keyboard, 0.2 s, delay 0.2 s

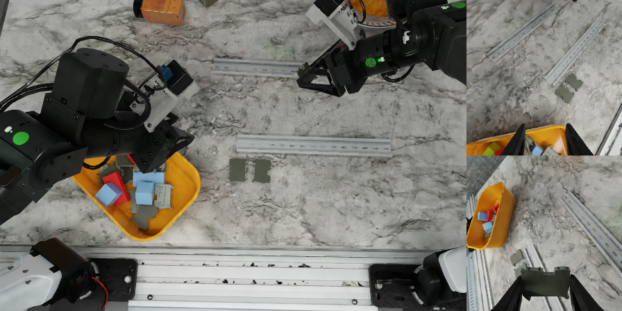R 99 573 323, -77 64 10, 49 48 73, 46. L -112 548 219, 54 77 34, 61 -8 -79, 40. Camera 712, -5 95 30, 100 5 0

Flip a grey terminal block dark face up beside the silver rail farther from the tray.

R> d14 f13 w5 i3 q5 l6 x10 L> a9 f7 s8 k5 q6 j4 x1
